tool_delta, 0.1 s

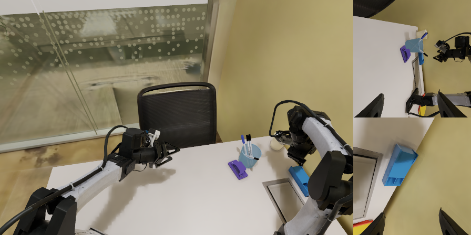R 536 655 414, 53 84 -9, 71 -38 60, 69. L -14 627 411, 88 37 30, 41 -91 -6, 69. Camera 817, 0 71 70, 100 0 0

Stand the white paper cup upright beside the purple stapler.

R542520504500510469505 L500500500500500500501
